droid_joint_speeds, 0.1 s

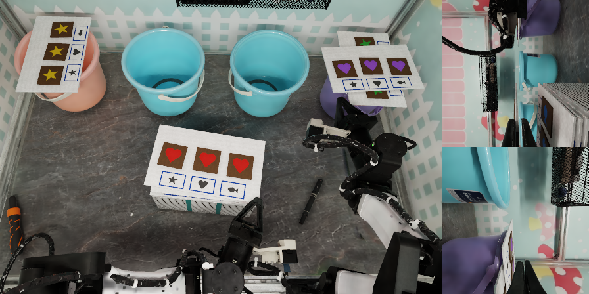R joints -13 83 33 48 -23 -88, 424 -328 221, 98 19 -3, 4 -2 100, 0. L joints -87 103 48 54 -62 91, 176 -109 203, 91 -41 0, 0 0 -100, 2. Camera 3 -1 873, 42 -4 -91, -1 -100 5

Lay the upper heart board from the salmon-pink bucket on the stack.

[0.00, -0.01, -0.02, 0.02, 0.01, -0.01, 1.00, 0.00, 0.00, 0.00, 0.01, 0.00, 0.00, 1.00]
